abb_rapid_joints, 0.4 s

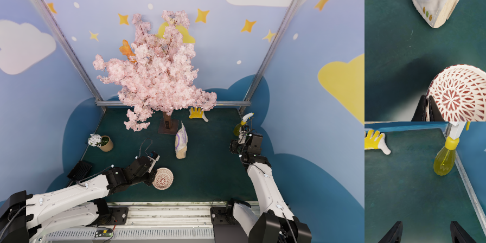R joints -14 63 40 -19 -2 -4, 322 -377 158, 72 -14 -68, -17 -98 2, 65. L joints -54 66 34 -23 -5 -23, 185 82 93, 41 -41 -82, -52 -84 16, 6. Camera -45 -55 805, 63 -1 -78, 0 -100 1
T_ROB_R: MoveAbsJ [-14.3,63.3,40.2,-19.3,-2.5,-4.0], vmax, fine, tool0;
T_ROB_R: g_MoveTo 64.6;
T_ROB_L: MoveAbsJ [-53.7,66.4,33.7,-22.5,-5.2,-22.8], vmax, fine, tool0;
T_ROB_L: g_MoveTo 6.2;

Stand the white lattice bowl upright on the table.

T_ROB_R: MoveAbsJ [-16.2,59.4,40.4,-27.4,-7.7,-8.3], vmax, fine, tool0;
T_ROB_R: g_MoveTo 65.4;
T_ROB_L: MoveAbsJ [-54.0,68.8,30.1,-13.6,-7.2,-24.9], vmax, fine, tool0;
T_ROB_L: g_MoveTo 0.0;
